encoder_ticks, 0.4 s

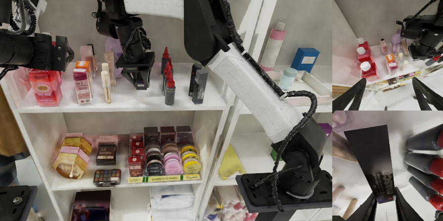R joints 44 149 141 -88 11 61, 365 -8 47, 6 -21 -98, -30 -94 18, 34. L joints -33 41 28 -15 -16 -8, 262 198 191, 87 -22 -44, -25 -97 0, 94. Camera -257 2 420, 79 -12 -61, -10 -99 5
2544,3743,3654,1046,2172,2744,34,1676,2513,2366,1880,1865,1957,94

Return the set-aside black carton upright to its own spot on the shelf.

2551,3754,3652,999,2191,2751,29,1676,2513,2366,1880,1865,1957,94
